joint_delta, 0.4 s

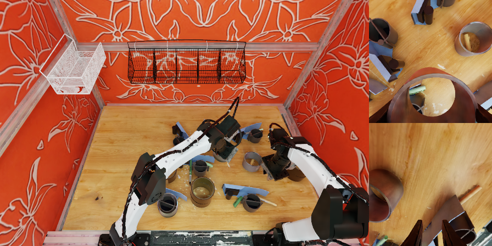R joints 2 83 62 -68 -1 74, 242 -291 96, 1 3 -100, -95 -31 -1, 26. L joints -52 124 118 -57 -3 -8, 335 -100 155, 33 -32 -89, -68 -74 1, 82. Camera -126 68 894, 64 0 -77, 0 -100 0

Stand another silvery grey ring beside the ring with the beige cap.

R484439452496506637505 L432605642442476451460
